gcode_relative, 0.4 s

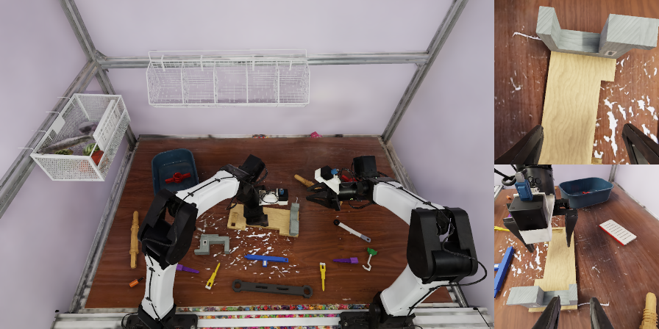R 354 -148 143, 20 89 -42, 98 -22 0, 27. L 326 1 72, -1 -46 -89, -100 3 0, 79. Camera -121 63 886, 63 -1 -78, -1 -100 0

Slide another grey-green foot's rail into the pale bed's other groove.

T1 G91 G1 X10.4 Y28.2 Z18.4 A-8.5 B4.2 C0.6 S44.3
T2 G91 G1 X-33.6 Y24.5 Z15.2 A5.1 B-1.7 C21.5 S64.6
